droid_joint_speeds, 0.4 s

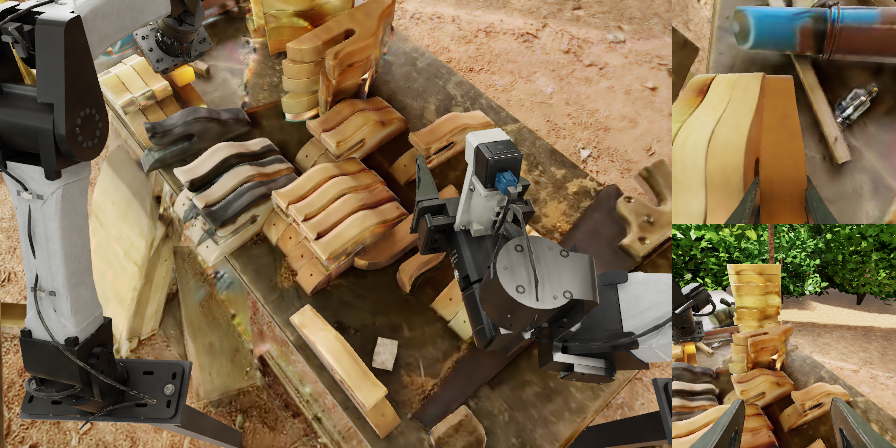R joints 84 104 60 43 73 0, 206 -8 240, 98 19 -1, 19 -98 2, 62. L joints -9 130 109 -48 -30 -45, 524 413 78, 38 44 -81, 67 -73 -9, 29. Camera -97 95 657, 47 3 -88, 4 -100 -2

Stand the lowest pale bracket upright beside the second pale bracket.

[0.00, 0.00, 0.00, 0.00, 0.00, 0.00, 0.32, 0.00, 0.01, -0.03, 0.03, 0.00, 0.00, 1.00]
